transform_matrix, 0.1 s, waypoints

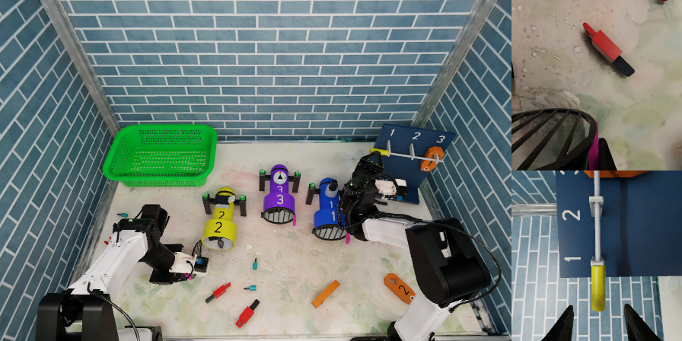R 468 -308 215, 83 -55 -1, -1 0 -100, 48. L 185 242 67, -5 -34 -94, -99 15 0, 7. Camera -106 45 886, 63 0 -78, -1 -100 0
right matrix: -0.551 -0.005 0.834 0.468 -0.834 0.003 -0.551 -0.308 0.001 -1.000 -0.006 0.215; gripper: 0.048
left matrix: -0.142 -0.988 -0.053 0.185 -0.928 0.151 -0.339 0.242 0.343 0.001 -0.939 0.067; gripper: 0.007

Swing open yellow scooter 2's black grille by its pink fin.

right matrix: -0.546 -0.011 0.838 0.468 -0.838 0.001 -0.546 -0.308 0.005 -1.000 -0.010 0.216; gripper: 0.047
left matrix: -0.142 -0.988 -0.053 0.185 -0.928 0.152 -0.339 0.242 0.343 0.001 -0.939 0.069; gripper: 0.019
